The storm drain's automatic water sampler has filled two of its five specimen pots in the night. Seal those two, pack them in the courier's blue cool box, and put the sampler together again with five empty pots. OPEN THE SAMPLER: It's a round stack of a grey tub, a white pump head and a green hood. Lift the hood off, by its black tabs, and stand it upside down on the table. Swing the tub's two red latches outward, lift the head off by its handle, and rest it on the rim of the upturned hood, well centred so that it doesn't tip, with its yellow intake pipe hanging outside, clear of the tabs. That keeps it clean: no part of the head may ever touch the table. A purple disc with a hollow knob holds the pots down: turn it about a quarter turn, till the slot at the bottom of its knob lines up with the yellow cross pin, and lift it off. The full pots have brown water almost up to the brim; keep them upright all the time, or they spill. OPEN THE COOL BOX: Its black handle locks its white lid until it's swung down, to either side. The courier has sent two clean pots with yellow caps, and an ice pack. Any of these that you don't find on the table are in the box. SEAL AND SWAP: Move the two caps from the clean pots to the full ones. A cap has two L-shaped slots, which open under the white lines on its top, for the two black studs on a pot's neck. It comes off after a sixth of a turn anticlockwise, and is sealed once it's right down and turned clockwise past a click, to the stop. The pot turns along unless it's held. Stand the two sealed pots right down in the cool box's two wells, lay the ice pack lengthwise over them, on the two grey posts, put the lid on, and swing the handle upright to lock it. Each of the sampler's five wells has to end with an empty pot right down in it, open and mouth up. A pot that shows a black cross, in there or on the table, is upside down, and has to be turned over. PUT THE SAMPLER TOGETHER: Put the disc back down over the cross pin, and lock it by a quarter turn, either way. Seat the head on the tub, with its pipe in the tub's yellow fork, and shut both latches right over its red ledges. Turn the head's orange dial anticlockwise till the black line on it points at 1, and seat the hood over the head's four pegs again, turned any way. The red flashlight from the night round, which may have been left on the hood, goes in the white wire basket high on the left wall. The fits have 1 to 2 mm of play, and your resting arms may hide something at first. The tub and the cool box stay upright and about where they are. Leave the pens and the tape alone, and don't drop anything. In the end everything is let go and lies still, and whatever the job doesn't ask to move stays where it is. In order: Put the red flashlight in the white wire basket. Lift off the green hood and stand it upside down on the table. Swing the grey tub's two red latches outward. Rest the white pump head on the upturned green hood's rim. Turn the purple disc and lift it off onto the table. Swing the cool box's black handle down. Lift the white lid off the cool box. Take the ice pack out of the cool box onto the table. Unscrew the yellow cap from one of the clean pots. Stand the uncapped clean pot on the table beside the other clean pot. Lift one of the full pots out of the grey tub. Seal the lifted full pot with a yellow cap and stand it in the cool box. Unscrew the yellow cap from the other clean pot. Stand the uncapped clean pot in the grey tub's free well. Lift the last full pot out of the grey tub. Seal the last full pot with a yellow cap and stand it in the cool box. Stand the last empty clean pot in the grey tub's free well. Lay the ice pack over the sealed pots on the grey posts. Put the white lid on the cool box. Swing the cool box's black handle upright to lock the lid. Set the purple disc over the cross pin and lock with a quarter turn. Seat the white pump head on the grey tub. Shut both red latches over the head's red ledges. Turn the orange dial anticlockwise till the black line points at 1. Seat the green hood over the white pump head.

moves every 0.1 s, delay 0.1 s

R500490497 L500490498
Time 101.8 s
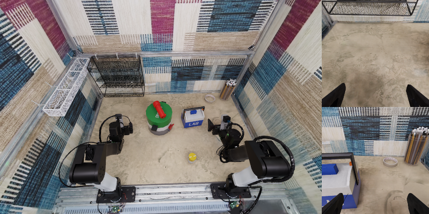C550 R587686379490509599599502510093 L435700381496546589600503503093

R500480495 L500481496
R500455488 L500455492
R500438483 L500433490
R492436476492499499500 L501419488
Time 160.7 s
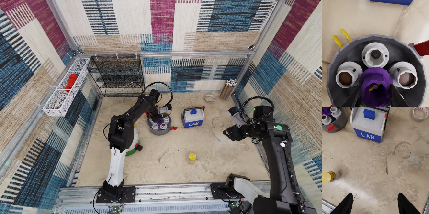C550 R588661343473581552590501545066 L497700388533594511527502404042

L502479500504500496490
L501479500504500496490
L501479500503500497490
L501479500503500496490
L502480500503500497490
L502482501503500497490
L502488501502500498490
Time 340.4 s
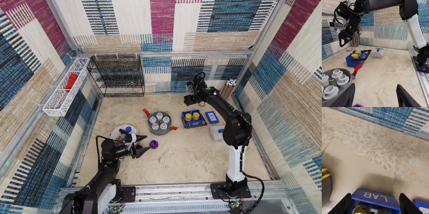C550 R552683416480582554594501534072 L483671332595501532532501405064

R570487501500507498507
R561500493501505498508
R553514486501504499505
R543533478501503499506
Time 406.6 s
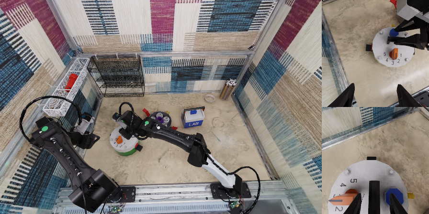C550 R442680356434567535547501588041 L415656334523582553591501458065

R500523499498499496500
R500521499498499496490
R500519499499500497490
R501516499499500497494
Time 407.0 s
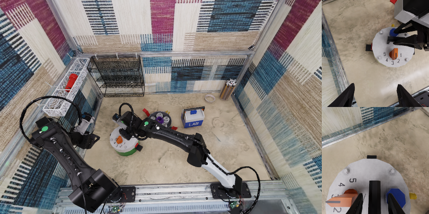C550 R442682356435568534547500588034 L415656334523582553591501458065

R501514500
R501510500
R501509500
R501508500499500498489
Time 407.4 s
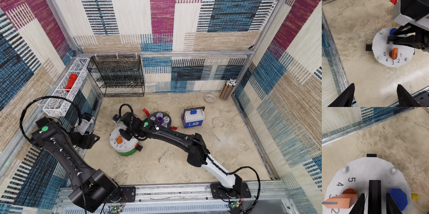C550 R442683356435568534547500588031 L415656334523582553591501458065

R501507500499500498489
R501505500499500499481
R501500500500500499486
R501496500500500500489
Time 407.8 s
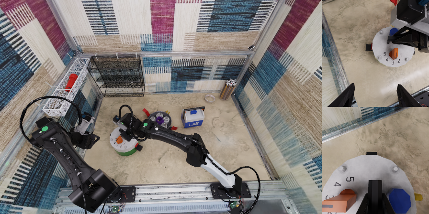C550 R442686356436569534547500588018 L415656334523582552591501458065

R501495500500500500489
R501488500501500501489
R502481499501500502490
R502471499502500504490
R502461500503500506490
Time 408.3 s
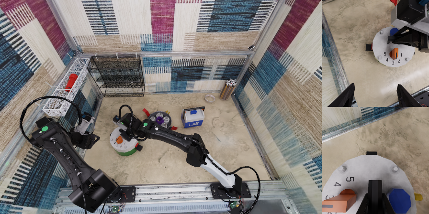C550 R442686356437570533547500588018 L415656334523582552591501458065

R503445500504500508490
R503430500505500511490
R511420507506501512490
R519414514507502514490
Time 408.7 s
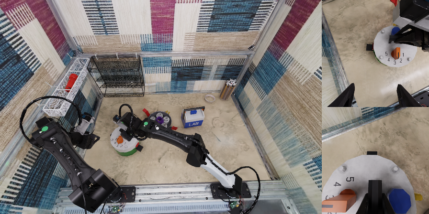C550 R443684356437571533547500588018 L415656334523582552591501458065

R539416526506504513490
R557418539506506512490
R566423548507507511490
R565430550508506512490
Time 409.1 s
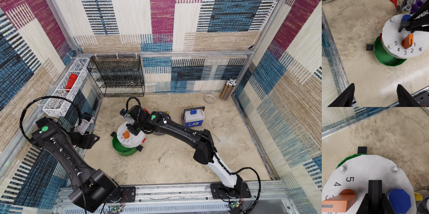C550 R457677363440573534551501586018 L415656334523582552591501458065

R560442546508504511490
R564455543507504507490
R562463542507504507490
R567469546508505505490
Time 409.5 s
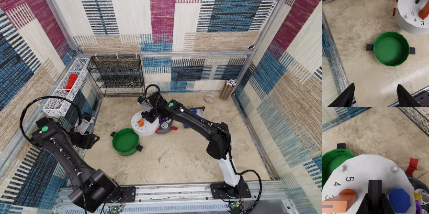C550 R478672377441572536556504583018 L415656334523582552591501458065

R555470540509504505490
R542471529509503505490
R523479517510501505490
R512482512511500505490
